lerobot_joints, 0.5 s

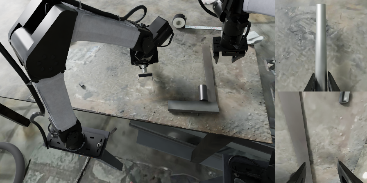R joints 21 120 97 -67 10 19, 386 -179 75, 6 -15 -99, 4 -99 15, 50. L joints -36 107 66 -30 -28 -48, 367 133 57, 51 21 -83, 30 -95 -6, 20. Camera -89 -3 574, 49 20 -85, 22 -97 -11
{"right_j1.pos": 20.9, "right_j2.pos": 120.3, "right_j3.pos": 97.0, "right_j4.pos": -66.7, "right_j5.pos": 9.7, "right_j6.pos": 18.5, "right_grip.pos": 54, "left_j1.pos": -35.6, "left_j2.pos": 107.1, "left_j3.pos": 66.4, "left_j4.pos": -30.4, "left_j5.pos": -27.8, "left_j6.pos": -47.5, "left_grip.pos": 22}

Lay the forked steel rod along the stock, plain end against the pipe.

{"right_j1.pos": 10.9, "right_j2.pos": 132.5, "right_j3.pos": 117.4, "right_j4.pos": -67.8, "right_j5.pos": 3.4, "right_j6.pos": 7.5, "right_grip.pos": 54, "left_j1.pos": -37.5, "left_j2.pos": 98.0, "left_j3.pos": 58.0, "left_j4.pos": -23.0, "left_j5.pos": -22.2, "left_j6.pos": -30.8, "left_grip.pos": 0}
